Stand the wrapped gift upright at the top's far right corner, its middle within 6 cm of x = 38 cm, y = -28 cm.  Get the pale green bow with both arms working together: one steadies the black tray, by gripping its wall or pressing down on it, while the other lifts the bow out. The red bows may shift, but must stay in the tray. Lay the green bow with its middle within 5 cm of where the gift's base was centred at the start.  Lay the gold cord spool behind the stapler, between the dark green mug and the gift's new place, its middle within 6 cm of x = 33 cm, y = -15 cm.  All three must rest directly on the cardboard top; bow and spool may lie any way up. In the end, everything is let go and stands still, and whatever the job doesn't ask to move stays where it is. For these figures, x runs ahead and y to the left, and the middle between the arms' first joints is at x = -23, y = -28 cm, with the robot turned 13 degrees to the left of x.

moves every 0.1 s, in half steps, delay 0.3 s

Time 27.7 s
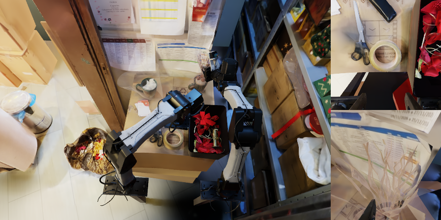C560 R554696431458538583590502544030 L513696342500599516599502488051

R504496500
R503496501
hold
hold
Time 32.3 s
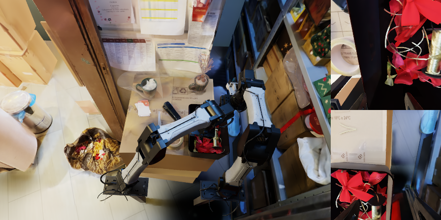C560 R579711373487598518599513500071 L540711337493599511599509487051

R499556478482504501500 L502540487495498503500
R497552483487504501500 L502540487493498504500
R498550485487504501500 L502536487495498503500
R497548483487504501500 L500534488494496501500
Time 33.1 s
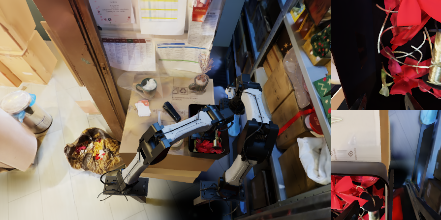C560 R580718371488599512599512496071 L542718337493599511599508488051

R498530485489502501500 L495518487495498503500
R497528483488502502500 L493516488493498504500
R496528481487502501500 L490514487493498504500
R495528480487502501500 L490514487493498504500
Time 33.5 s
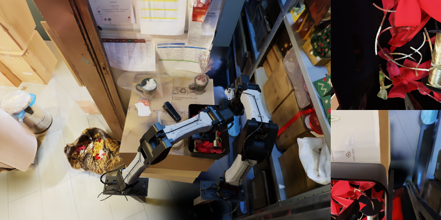C560 R580720372488599512599512496071 L543720337493599511599508488051

R497526479487502501500 L491514489493498504500
R497518483491502500500 L495508491
R498508492 L497504495
R498502497 L498502497
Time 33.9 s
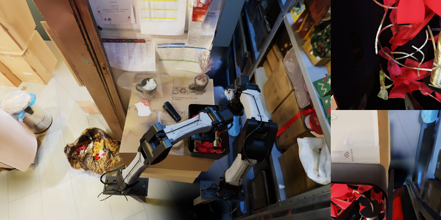C560 R580722371488599510599512495071 L543721336493599509599509488051

hold
hold
hold
hold
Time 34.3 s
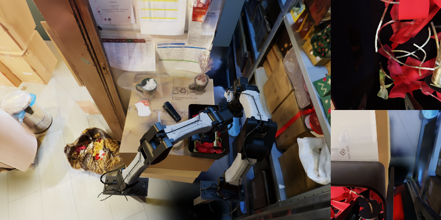C560 R580724370488599508599512494071 L543722335492599508599509489051

hold
hold
hold
hold
R500498500500500500460 L498508492503496501488
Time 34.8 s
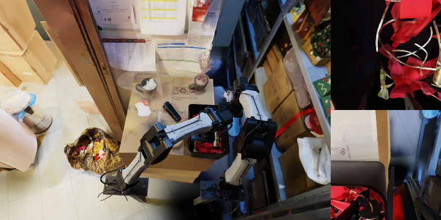C560 R580724370488599508599512494071 L542722335492599507599509489051

R500498500500500500460 L497516483502494503488
R500498500500500500460 L494534473502490503493
R500498500500500500468 L496538477504490502500
R501498502500500500478 L498532485505490502500
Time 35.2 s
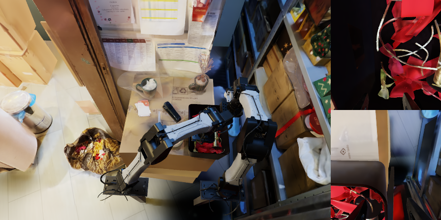C560 R580724370488599508599512494042 L542723334491599507599510489043

L506522499507492496500
L508522507506494494500
L505524509507496496500
L506516510507498496500
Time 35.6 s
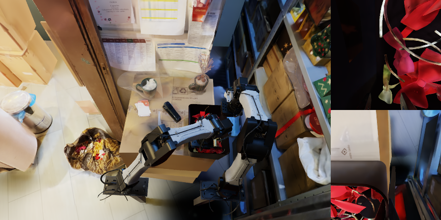C560 R579724370487599507599513493003 L540729329486599505599515492040

L506516510505498497500
L503516510505500497500
L500522509
L499524507
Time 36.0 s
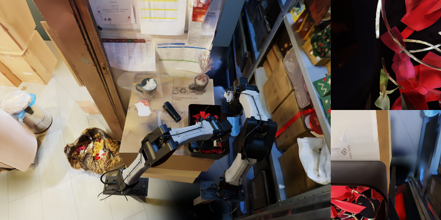C560 R579724370487599507599513492003 L541732329487599505599513494040

L502522508
L503518510
L502512508
L502508508
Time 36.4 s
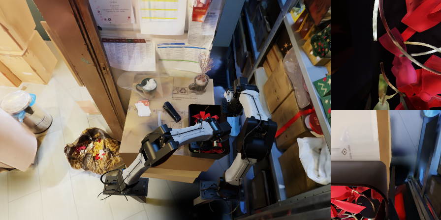C560 R579724370487599507599513493003 L541734329487599506599513494040

L499506507
L499506507
L499506507
L499504507
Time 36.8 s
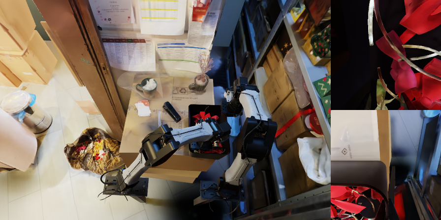C560 R579724370487599507599513494003 L541736329488599506599512495040

L498502505
L498502504
hold
hold
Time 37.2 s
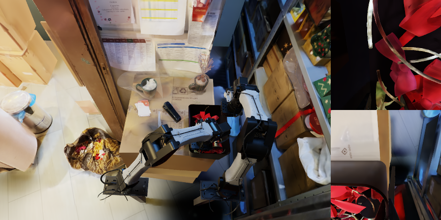C560 R579724370487599507599513494003 L541736330488599507599512495040

hold
hold
L500498500500500500461
L500498500500500500461
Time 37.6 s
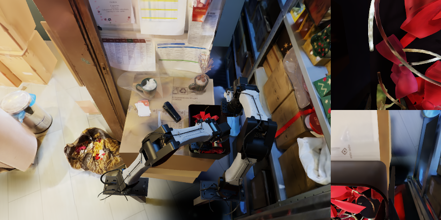C560 R579724370487599507599513494003 L541736330488599508599513495040

L500498500500500500479
L500498500500500500479
L500498500500500500479
L493494499
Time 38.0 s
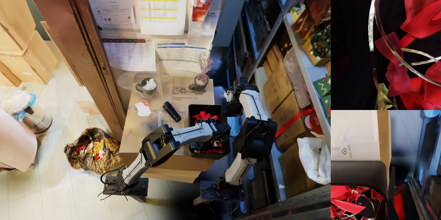C560 R579724370487599507599513494003 L541736330488599508599513495022

L484488500
L477468499
L471444498
L472420500
L480400502502500496490
L490386506509502492490
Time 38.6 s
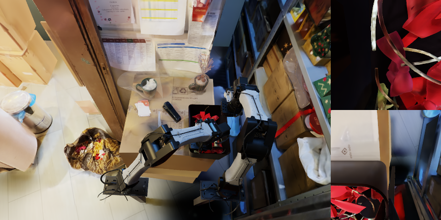C560 R579724370487599507599513494003 L540736330487599508599513495022

L490382506516502491490
L481384504520504491490
L479386503523504492490
L467394503523502492490
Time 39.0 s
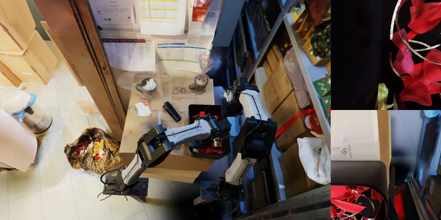C560 R579724370487599507599513494003 L538726330488599509599513495022

L458400503520502491490
L443420505514500492490
L437440503511500496490
L436460502
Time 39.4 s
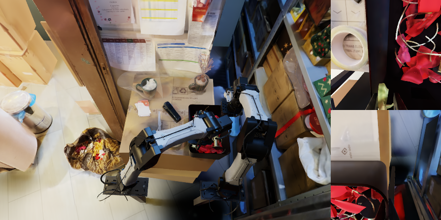C560 R579724370487599507599513494003 L535712331491598519599510494022

L457474506
L465478506
L468480504
L467478503
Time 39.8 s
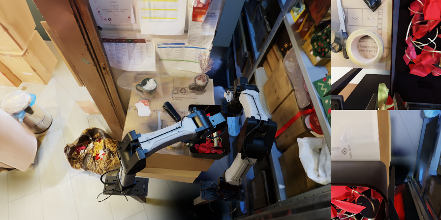C560 R579724370487599507599513494003 L528704331494597523600508495022

L470474503
L472476504
L472478504
L472480504
